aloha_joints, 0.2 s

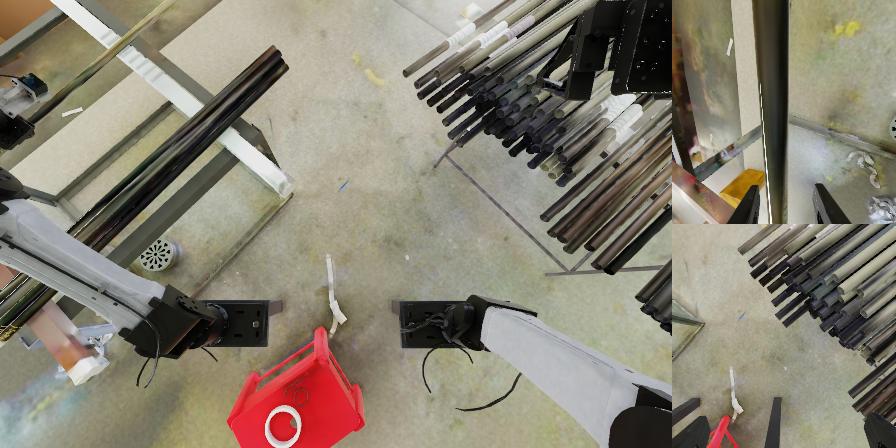R joints -13 77 98 -84 -6 -11, 276 -271 302, 46 1 -89, 0 -100 -1, 95. L joints 48 145 121 -34 -2 87, 406 693 18, 33 42 -84, -52 -66 -54, 35. Camera 65 -10 539, 23 1 -97, 0 -100 -1
[0.838, 2.529, 2.117, -0.589, -0.034, 1.511, 0.37, -0.219, 1.343, 1.713, -1.468, -0.106, -0.191, 1.00]

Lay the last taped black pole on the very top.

[0.837, 2.615, 2.215, -0.590, -0.038, 1.509, 0.38, -0.219, 1.343, 1.713, -1.468, -0.106, -0.191, 1.00]
